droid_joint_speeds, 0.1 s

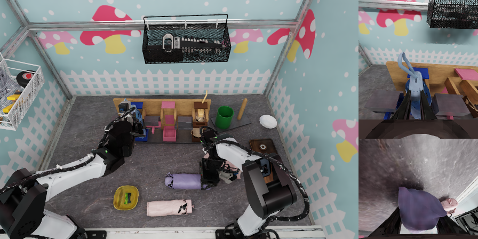R joints 20 94 55 -57 -19 112, 209 -171 34, -21 26 -94, -97 3 22, 58. L joints -37 87 50 24 -37 -10, 412 116 231, 98 0 -17, 0 -100 4, 16. Camera -116 -70 882, 61 0 -79, -1 -100 0

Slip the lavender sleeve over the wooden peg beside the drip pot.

[-0.01, -0.09, 0.23, -0.25, -0.02, -0.03, 0.82, -0.01, -0.07, 0.02, -0.07, 0.00, 0.01, 1.00]
